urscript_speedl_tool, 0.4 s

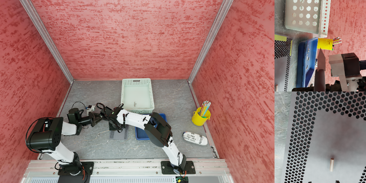R -137 838 370, -9 98 17, 98 6 19, 24. L -234 785 428, 92 14 36, 12 -99 7, 10. Camera 888, 0 77 64, 100 0 0

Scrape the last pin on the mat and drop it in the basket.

speedl(in_tool([-0.002, -0.003, 0.007, 0.00, 0.01, 0.03]), a=5) # right
rq_move(190) # right
speedl(in_tool([0.000, 0.000, 0.000, 0.00, 0.00, 0.00]), a=5) # left
rq_move(255) # left
